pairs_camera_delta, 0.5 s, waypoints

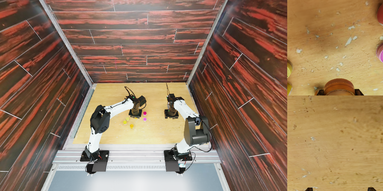R 220 191 861, 1 62 78, 100 -1 -1, 55. L -65 192 890, 1 62 78, 98 13 -12, 31. Camera 884, 0 -62 -79

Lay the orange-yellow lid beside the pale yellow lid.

R: position x=+0 y=+0 z=+0 rotation rx=+0.1 ry=+0.0 rz=+0.0 grip=+1 | L: position x=-7 y=+9 z=+33 rotation rx=-0.5 ry=-0.4 rz=+1.2 grip=-13
